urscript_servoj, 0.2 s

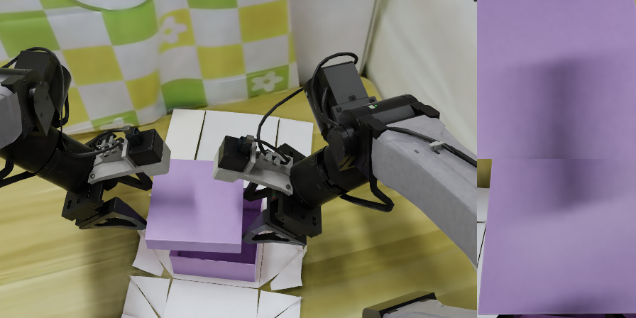R joints 3 64 41 -50 -39 -62, 203 -105 110, 17 65 -74, 95 -31 -5, 60. L joints -19 98 70 -60 42 87, 256 28 111, -19 -63 -75, -96 28 1, 57. Camera -125 0 726, 55 -15 -82, -26 -97 0
servoj([0.0588, 1.1154, 0.7092, -0.8776, -0.6781, -1.0757]) # right
rq_move(88) # right
servoj([-0.3244, 1.7103, 1.2272, -1.0514, 0.7378, 1.5156]) # left
rq_move(97) # left

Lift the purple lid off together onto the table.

servoj([0.1566, 1.2511, 0.7899, -0.7658, -0.7013, -1.0624]) # right
servoj([-0.2362, 1.6760, 1.1773, -1.0385, 0.7874, 1.5337]) # left
rq_move(95) # left
